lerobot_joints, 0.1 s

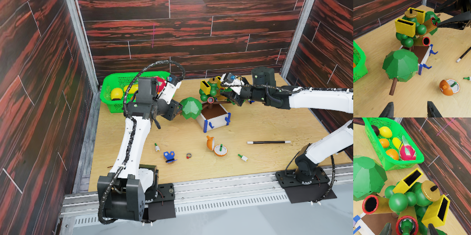R joints 41 70 47 3 2 -32, 309 -41 242, 72 60 -34, 68 -53 50, 38. L joints -14 39 48 -41 29 17, 212 173 262, 60 -64 -48, -73 -69 0, 40. Camera -462 256 835, 72 -9 -68, -12 -99 0
{"right_j1.pos": 41.5, "right_j2.pos": 70.0, "right_j3.pos": 47.0, "right_j4.pos": 3.4, "right_j5.pos": 1.5, "right_j6.pos": -31.5, "right_grip.pos": 41, "left_j1.pos": -13.6, "left_j2.pos": 39.5, "left_j3.pos": 47.8, "left_j4.pos": -40.9, "left_j5.pos": 29.1, "left_j6.pos": 17.4, "left_grip.pos": 43}

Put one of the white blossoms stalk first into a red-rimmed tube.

{"right_j1.pos": 41.5, "right_j2.pos": 69.9, "right_j3.pos": 46.4, "right_j4.pos": 3.3, "right_j5.pos": 1.6, "right_j6.pos": -31.7, "right_grip.pos": 0, "left_j1.pos": -13.6, "left_j2.pos": 39.5, "left_j3.pos": 47.8, "left_j4.pos": -40.9, "left_j5.pos": 29.1, "left_j6.pos": 17.4, "left_grip.pos": 43}
